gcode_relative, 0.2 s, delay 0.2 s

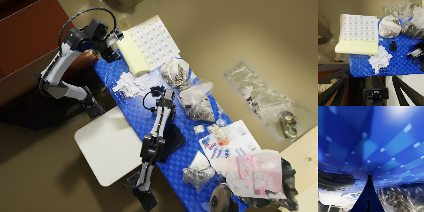R 381 -52 17, 19 -24 -95, 77 64 -1, 0. L 282 350 314, 47 -1 -88, -3 -100 0, 93. Camera 185 -204 1256, 13 20 -97, 83 -56 0

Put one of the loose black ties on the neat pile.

T1 G91 G1 X1.8 Y1.4 Z9.8 A0.7 B-1.2 C0.0 S0.0
